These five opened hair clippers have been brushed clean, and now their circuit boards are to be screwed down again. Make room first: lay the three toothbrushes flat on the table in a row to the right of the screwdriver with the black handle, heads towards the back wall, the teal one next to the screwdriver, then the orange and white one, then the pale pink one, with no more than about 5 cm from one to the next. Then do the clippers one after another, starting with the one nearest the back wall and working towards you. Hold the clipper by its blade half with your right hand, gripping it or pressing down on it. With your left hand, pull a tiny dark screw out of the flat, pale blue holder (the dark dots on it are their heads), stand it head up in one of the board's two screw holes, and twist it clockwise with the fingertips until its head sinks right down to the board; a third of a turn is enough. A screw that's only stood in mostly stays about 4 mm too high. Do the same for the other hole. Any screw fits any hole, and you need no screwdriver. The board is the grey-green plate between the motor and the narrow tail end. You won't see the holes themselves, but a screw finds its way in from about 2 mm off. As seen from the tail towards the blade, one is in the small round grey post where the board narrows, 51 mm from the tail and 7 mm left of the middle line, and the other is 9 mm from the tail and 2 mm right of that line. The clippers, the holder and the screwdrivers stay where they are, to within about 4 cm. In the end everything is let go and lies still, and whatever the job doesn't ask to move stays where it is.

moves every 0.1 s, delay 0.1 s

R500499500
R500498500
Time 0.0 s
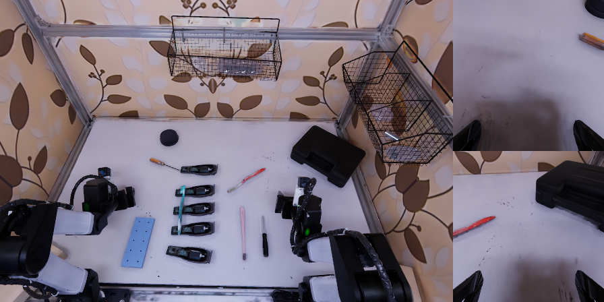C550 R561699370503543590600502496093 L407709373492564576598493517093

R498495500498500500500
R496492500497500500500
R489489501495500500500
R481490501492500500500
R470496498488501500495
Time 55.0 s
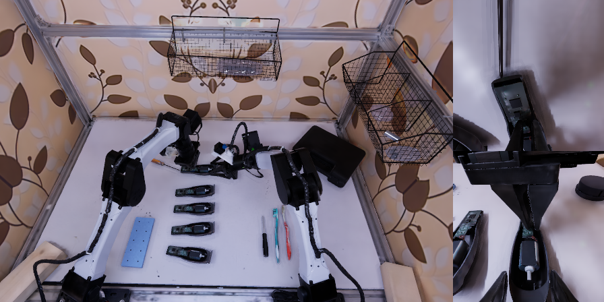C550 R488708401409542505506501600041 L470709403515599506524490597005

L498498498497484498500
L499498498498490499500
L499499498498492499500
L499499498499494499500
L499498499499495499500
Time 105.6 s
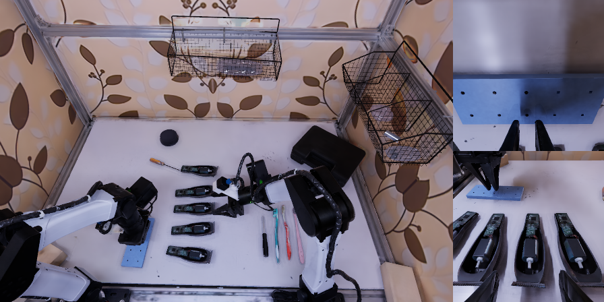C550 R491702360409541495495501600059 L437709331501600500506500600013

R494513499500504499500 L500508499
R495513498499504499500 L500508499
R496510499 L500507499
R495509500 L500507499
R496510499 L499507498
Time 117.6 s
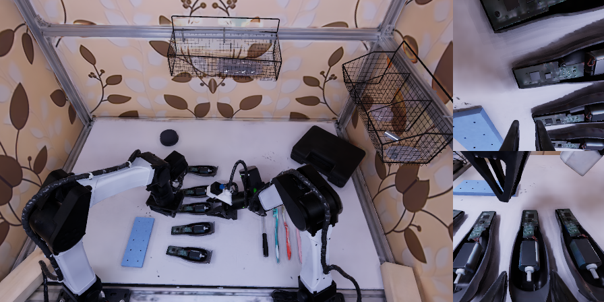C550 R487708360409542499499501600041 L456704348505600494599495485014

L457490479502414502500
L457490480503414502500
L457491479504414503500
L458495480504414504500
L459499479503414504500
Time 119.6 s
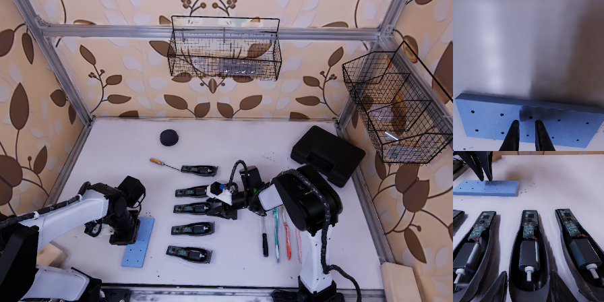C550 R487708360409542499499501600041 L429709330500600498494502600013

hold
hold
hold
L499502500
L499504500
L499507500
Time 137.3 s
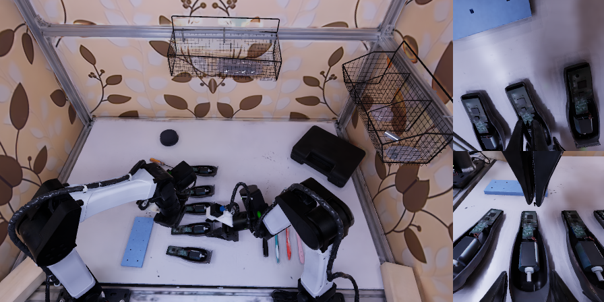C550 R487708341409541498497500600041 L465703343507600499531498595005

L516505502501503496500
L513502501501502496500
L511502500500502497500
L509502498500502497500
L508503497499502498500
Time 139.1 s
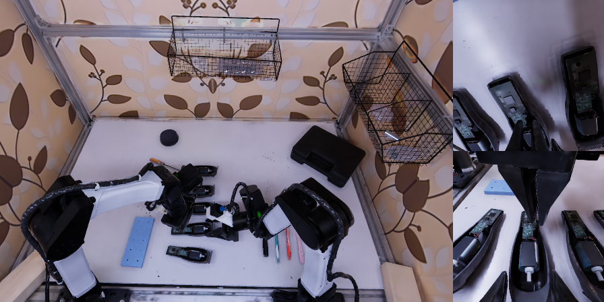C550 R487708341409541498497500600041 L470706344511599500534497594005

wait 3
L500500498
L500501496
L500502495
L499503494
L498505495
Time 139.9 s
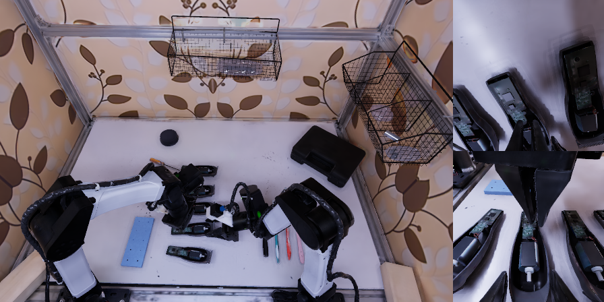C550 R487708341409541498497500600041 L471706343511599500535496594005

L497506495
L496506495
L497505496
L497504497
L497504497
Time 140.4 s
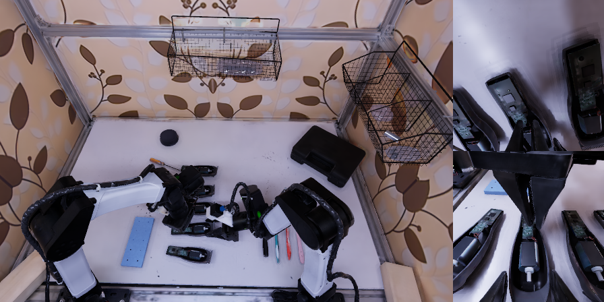C550 R487708341409541498497500600041 L471707343511599500535496594005

L497504496
L496504496
L497503497
hold
hold
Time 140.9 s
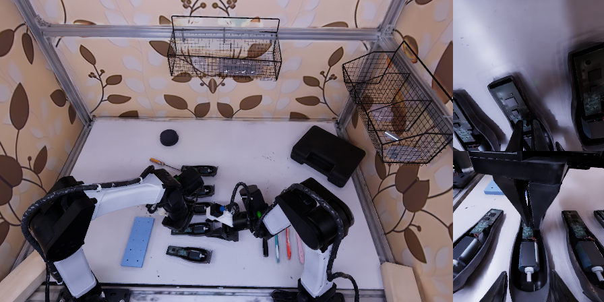C550 R487708341409541498497500600041 L470708342511599500534497594005

hold
hold
hold
hold
L499502499503523500500
L500505499505546500500
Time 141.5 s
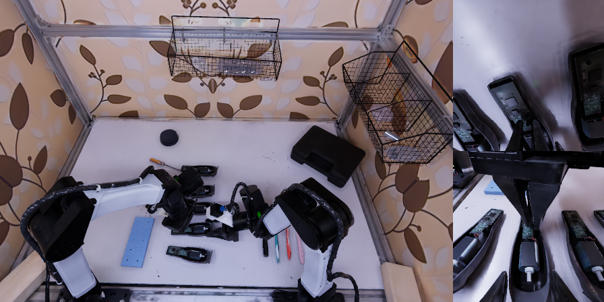C550 R487708341409541498497500600041 L470708342512599500535496594005

L500506499507565501500
L500507499508575501500
L500506499509580502500
L500506499509583502500
L500506499509584502500
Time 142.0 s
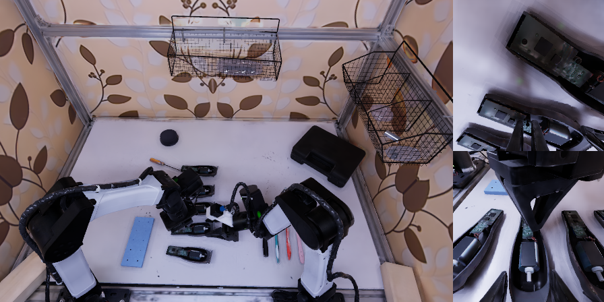C550 R487708341409541498497500600041 L470708342512599501589489545005

L500505499509585502500
L500505499509585502500
L500505499509585502500
L500505500510585502500
L500505500510585502500
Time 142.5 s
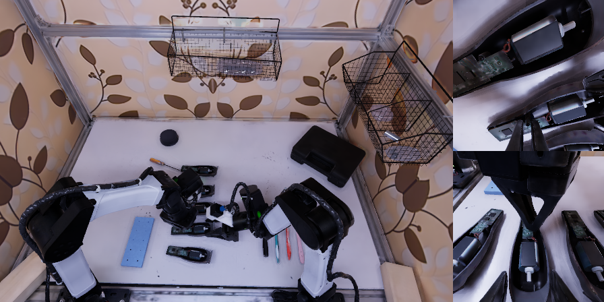C550 R487708341409541498497500600041 L471708342512599501586490450005

L500505500507563502500
L499504500504540502500
L499504501502522501500
L499503501501512501500
L499503501500507501500
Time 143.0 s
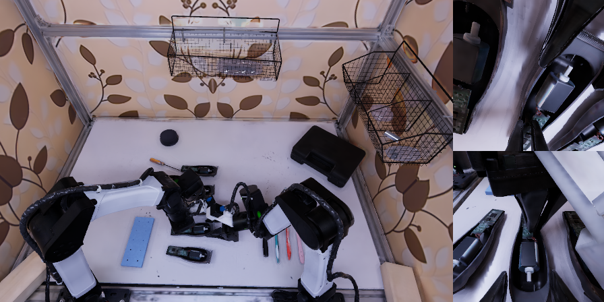C550 R487708341409541497497500600041 L471709342512599501543496410005

L500503501500504501500
L500503501
L500502501
hold
hold
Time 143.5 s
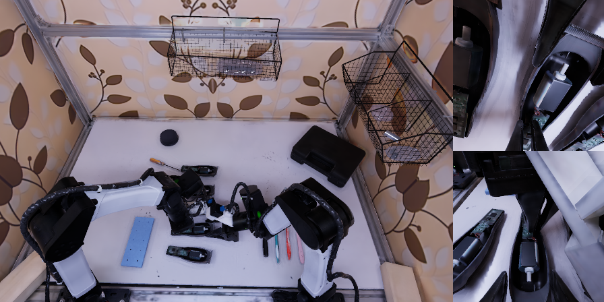C550 R487708341409541497497500600041 L471709342512599501538496407005

hold
hold
L500501501500498501514
L500500501499496501508
L499498500499492500500
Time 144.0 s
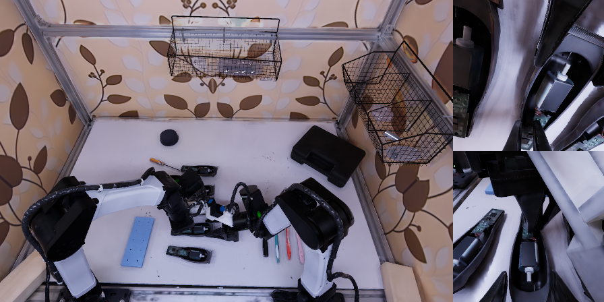C550 R487708341409541497497500600041 L471709342511599501538497408012

L499496498498488499500
L499488499497477500500
L498480499496468500500
L490474497496453500500
L484470495496442500500
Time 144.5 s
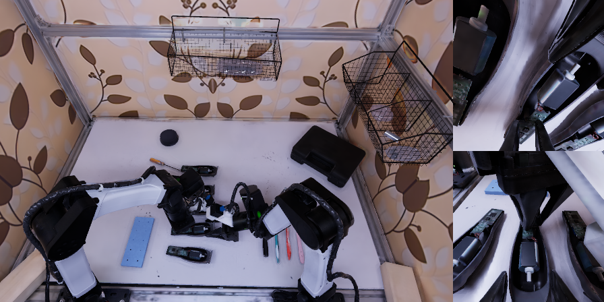C550 R487708341409541497497500600041 L469708341508600498557494418013

L470474490497431501500
L459480486497425501500
L450489481496421502500
L449493481496420503500
L451494483497420503500
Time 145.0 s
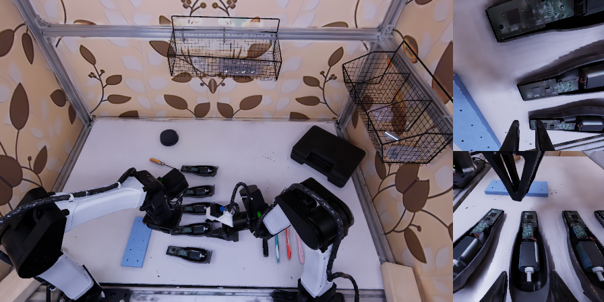C550 R487708341409541497497500600041 L457703335506600497599493485013

L451495484498420503500
L450496483499420503500
L449496481499420504500
L452499482500421504500
L455503482500421505500
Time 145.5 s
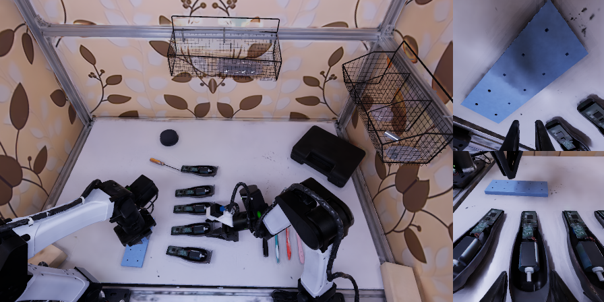C550 R487708341409541497497500600041 L438703327505600498569498573013

L468511487500432505500
L480516492500443504500
L490514498501463503500
L495509503503477502500
L497504505504487501500
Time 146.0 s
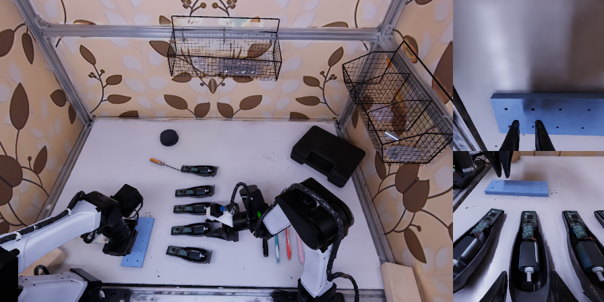C550 R487708341409541497497500600041 L429708322501600496506504600013

L497503504504492500500
L497503502503495500500
L497502502503497501500
L497500502503497501500
L496500502502497501500
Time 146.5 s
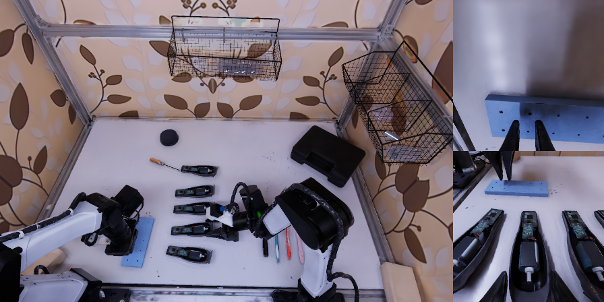C550 R487708341409541497497500600041 L429709323501600497500503600013

L496500501502498501500
L496499501
L497499501
L498499501
L499499501
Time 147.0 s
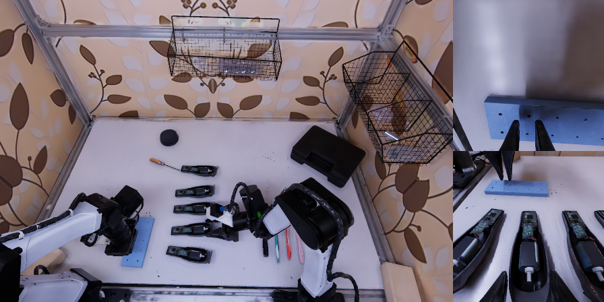C550 R487708341409541497497500600041 L429709323500600498499502600013

hold
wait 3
L500502500
L500504500
L500506500
L500506501
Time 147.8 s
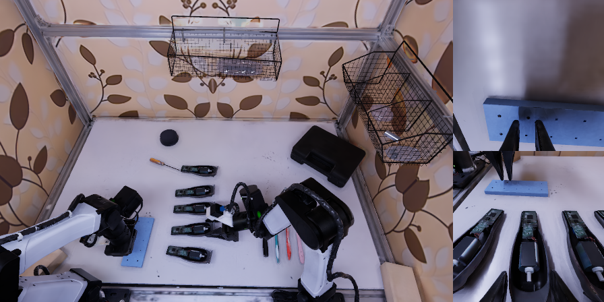C550 R487708341409541497497500600041 L428710323500600499498501600013

L500506501
L500506501
L500505500
L500503500
hold
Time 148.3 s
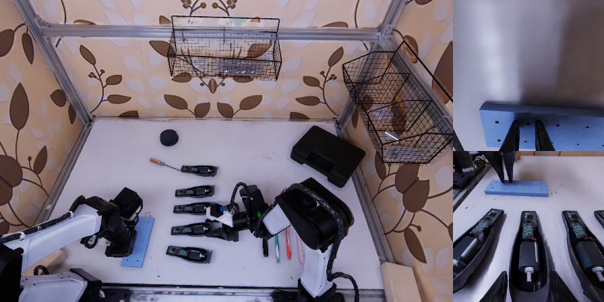C550 R487708341409541497497500600041 L428711323500600500497500600013

hold
hold
L500501500499500500495
L500501500499500500495
L500500499499500500495
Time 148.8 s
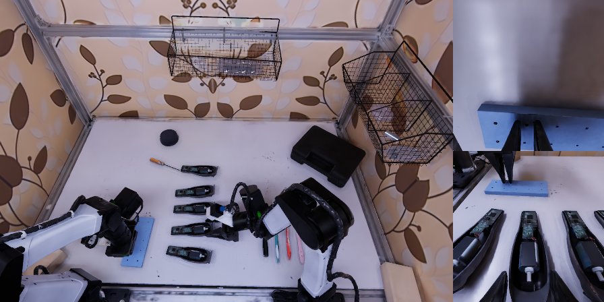C550 R487708341409541497497500600041 L428712323500600500497500600009

L501500499499501500495
L501500499499501500495
L501500499499501500495
hold
L501500499500501500505
L501499499
L501498499
L501495499
L501492499
L502479500499503499500
L503467501500506498500
L523465511500511495500
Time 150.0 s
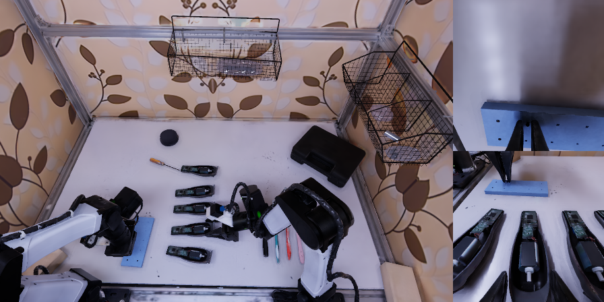C550 R487708341409541497497500600041 L428711323500600499497501600005

L541472517500515494500
L557484521498518493500
L566492523498518493500
L568495527501516491500
L570496531503516490500
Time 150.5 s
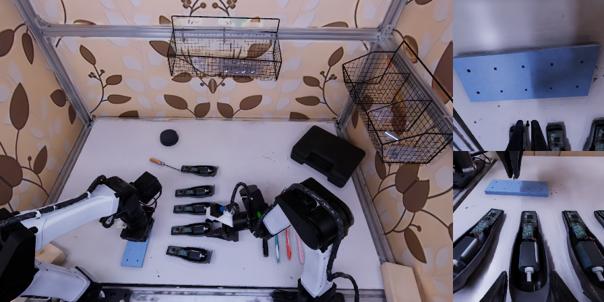C550 R487708341409541497497500600041 L444703332503600498516501599005

L553502523503511491500
L536507514502507493500
L520507505501504495500
L514504502501503495500
L512502500501503496500
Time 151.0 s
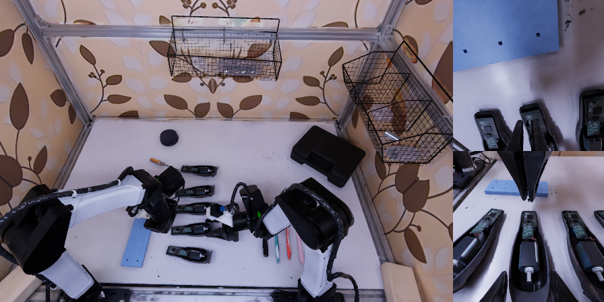C550 R487708341409541497497500600041 L457706340508600499526498597005

L510502498500503496500
L508502497499503497500
L507502496499503498500
L507501496499503498500
L507501496499502498500
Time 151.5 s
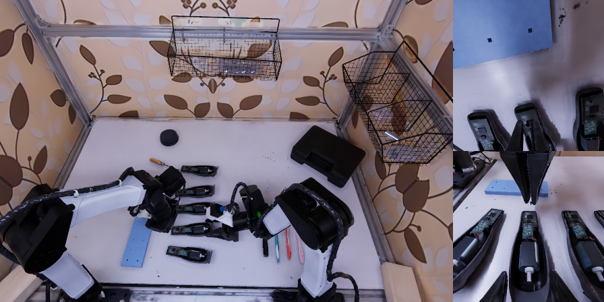C550 R487708341409541497497500600041 L458706341509600501526497596005

L507501495499502498500
L507501495499502498500
L505501496
L503500498
hold
hold
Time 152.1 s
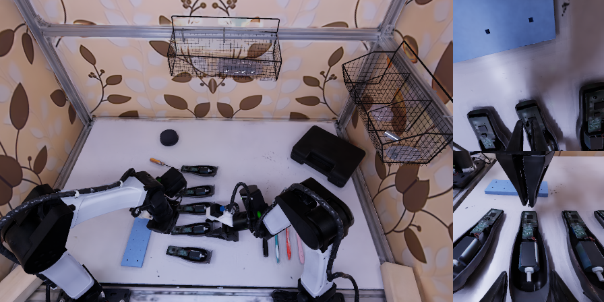C550 R487708341409541497497500600041 L459707340511599500528497596005

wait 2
L500501499
L499503498
L499504498
L499504499
L500503500
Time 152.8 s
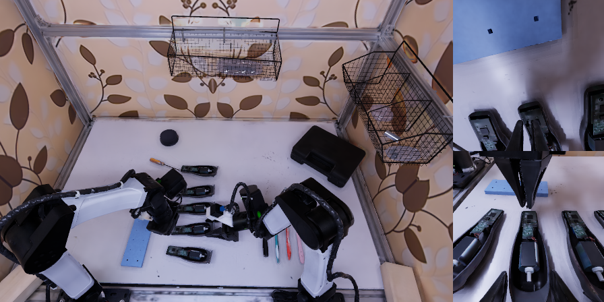C550 R487708341409541497497500600041 L459708339511599500528497596005

L500503501
L500502501
hold
hold
hold
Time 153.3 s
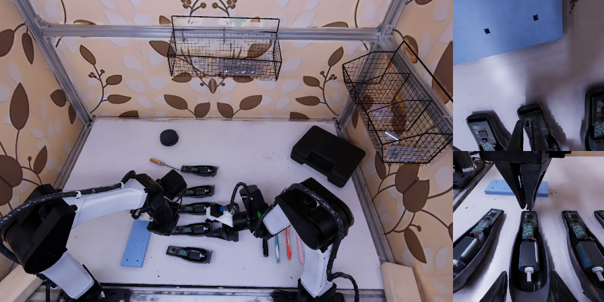C550 R487708341409541497497500600041 L459708339511599500528497596005

L500503500
L501505501
L500505500
L499504500
L499502499
L499502499
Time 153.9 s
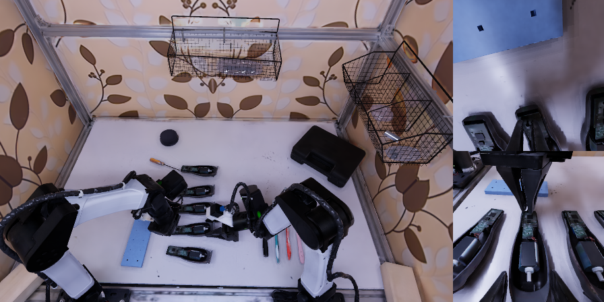C550 R487708341409541497497500600041 L460709339512599500528496596005

L499502499
L499502499
L499501499
hold
L499502500502524501500
L499502500505547501500
L500503500507567501500
L500503500509577501500
L500503500509583501500
L501504500510586501500
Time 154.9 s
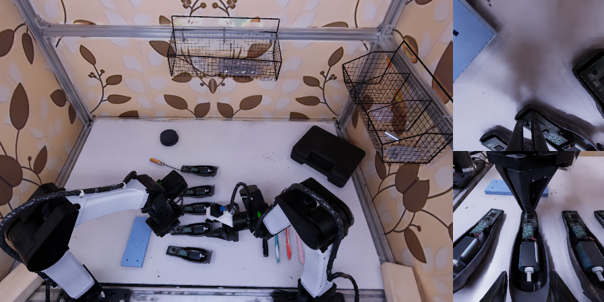C550 R487708341409541497497500600041 L460710339512599500577491563005

L501503500510587500500
L501503500510587501500
L501503500510588501500
L502503500510588501500
L501502500510588500500
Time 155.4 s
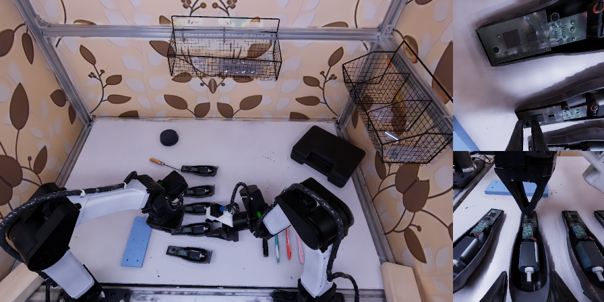C550 R487708341409541497497500600041 L460710339511599500594489467005

L501501499510588500500
L501500500507564500500
L501500500505540500500
L501500500502521500500
L501500500501512500500
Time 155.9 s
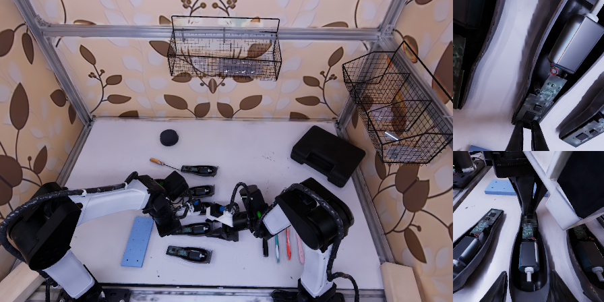C550 R487708341409541497497500600041 L460711339511599500542495409005

L501500500501507500500
L501500500500505500500
L501500500500503500500
hold
hold
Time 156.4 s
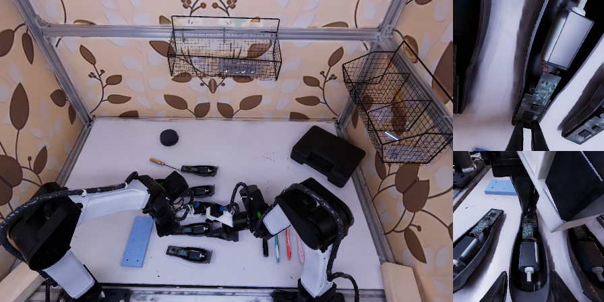C550 R487708341409541497497500600041 L460711339511599500535496407005

hold
R500500500500500500519 L501499500500499500514
R500500500500500500519 L501499500500497500508
R500499499499499500513 L500497501499493500500
R499499498 L499495504500488500500
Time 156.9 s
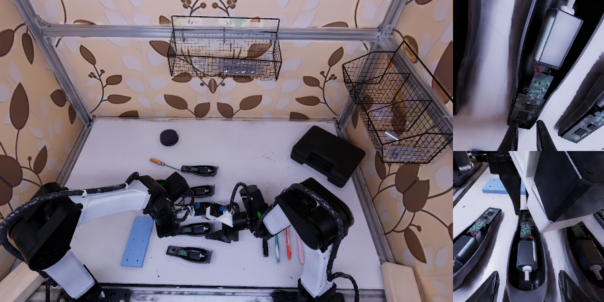C550 R488709341409542499498499600059 L461711338510599499534495406015

R499499497 L499489503498478500500
R499498498 L498482503497469500500
R499497498 L494475501496455501500
R498497499 L492468500497445501500
R499495499 L485470492498435501500
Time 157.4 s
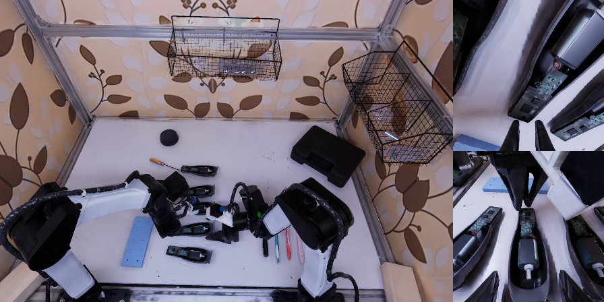C550 R488709341410543498498501600059 L459709337508600496559492420013

R500492500 L478475485498429502500
R505485500 L471483479498424502500
R509477501 L465491474496422504500
R512469490502502501500 L465493474497421504500
R514467476501505500500 L466493476498421504500
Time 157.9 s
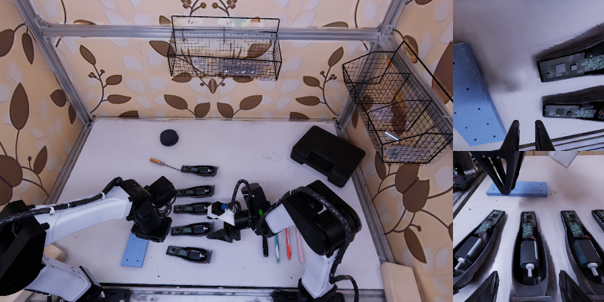C550 R489704341409542498498501600059 L451704328507600496599493489013

R511480455499510499500 L466493476499421504500
R507496442497514497500 L465494475500421505500
R503509449496516497500 L468500479500421505500
R502509467498519499500 L471506482500420506500
R499507493500519500500 L480511490500434505500
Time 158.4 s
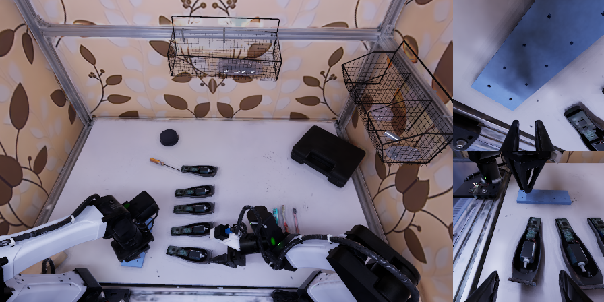C550 R492698319410543501502500600059 L440704317504600498571499570013

R498506506501516502500 L487512497501448504500
R498503515502513502500 L494508503503466503500
R498503513502510503500 L498504506504479501500
R498499510503507503500 L499502507504487500500
R499498507503505503500 L499501507504492500500
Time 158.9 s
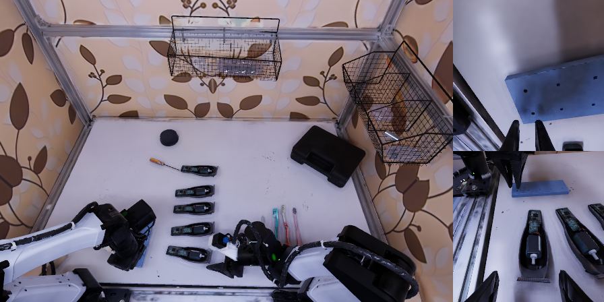C550 R492702317411545511513502599059 L436709314500600496530504595013

R500497505503504503500 L498500506504494500500
R500497504503504502500 L498499505504495500500
R501499503502503501500 L497498505504496500500
R501499503502503501500 L497497505503496501500
R502499504502503501500 L497496505503496500500
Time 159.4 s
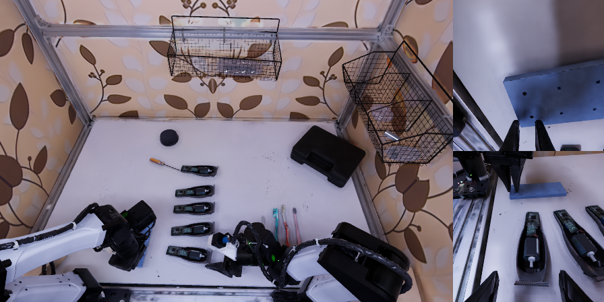C550 R491702317411543513514501599059 L436710314501600496527503596013

R502499503501503501500 L498497504503497500500
R501499502 L499497503502498500500
L499498502
hold
hold
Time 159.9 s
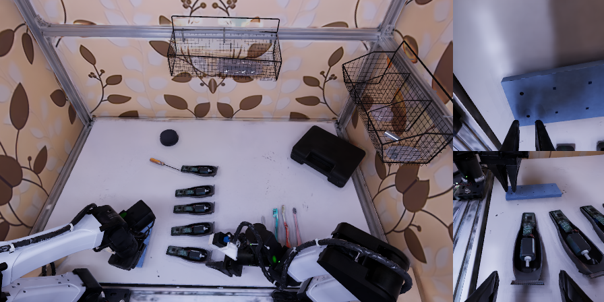C550 R491702319411542516517500598059 L436709315500600499525501597013

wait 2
R499501499 L500501500
R498502499 L500503500
R496505500 L500505500
R494508501 L500507501
R492509501 L501508501
